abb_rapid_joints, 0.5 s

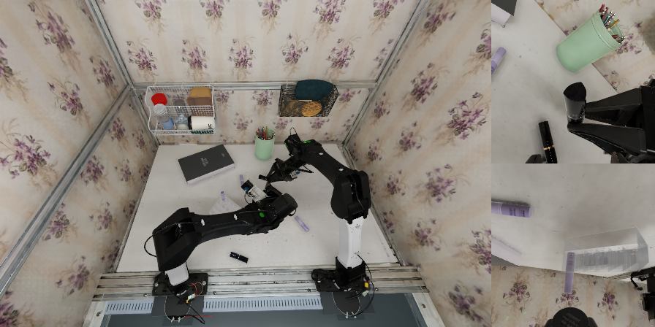R joints 19 122 105 -64 -44 96, 379 -52 145, -10 70 -71, -96 -24 -10, 20. L joints -66 99 68 -13 -58 -89, 298 -21 196, 93 0 -36, 27 -66 70, 42. Camera -135 70 879, 64 -2 -77, -2 -100 1
T_ROB_R: MoveAbsJ [18.7,121.8,105.0,-64.4,-44.3,95.7], vmax, fine, tool0;
T_ROB_R: g_MoveTo 19.7;
T_ROB_L: MoveAbsJ [-65.9,99.1,68.3,-13.4,-57.9,-88.6], vmax, fine, tool0;
T_ROB_L: g_MoveTo 42.2;

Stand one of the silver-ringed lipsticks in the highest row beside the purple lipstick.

T_ROB_R: g_MoveTo 12.1;
T_ROB_L: MoveAbsJ [-62.0,101.8,68.7,-7.2,-54.9,-83.9], vmax, fine, tool0;
T_ROB_L: g_MoveTo 41.6;
